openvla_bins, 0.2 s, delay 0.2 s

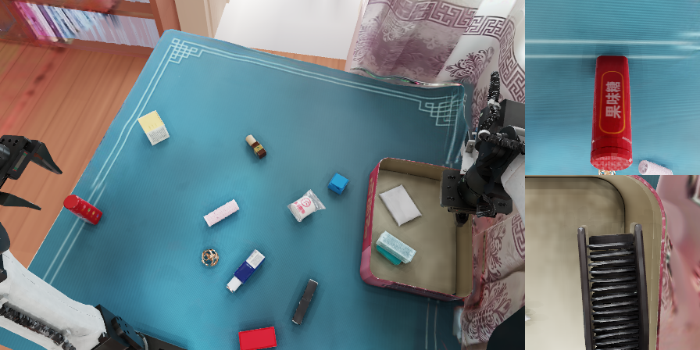R 374 57 656, 25 35 90, 95 11 -30, 25. L -384 22 615, 36 48 80, 28 -87 39, 67. Camera 699, 0 -42 -91

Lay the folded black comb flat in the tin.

127 132 135 126 127 129 49 127 127 129 129 127 128 185
